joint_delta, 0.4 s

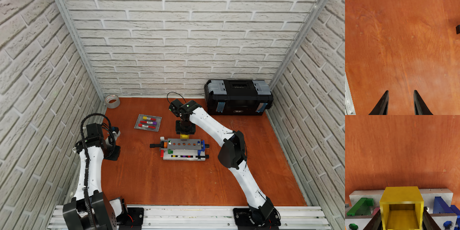R joints 41 142 141 -83 7 42, 393 7 97, 15 -2 -99, -2 -100 2, 47. L joints 20 68 53 -56 11 28, 250 358 134, 36 -7 -93, -19 -98 0, 33. Camera -118 80 895, 62 0 -78, 0 -100 1

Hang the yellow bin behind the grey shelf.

R507493486510509500455 L500500500500500500501
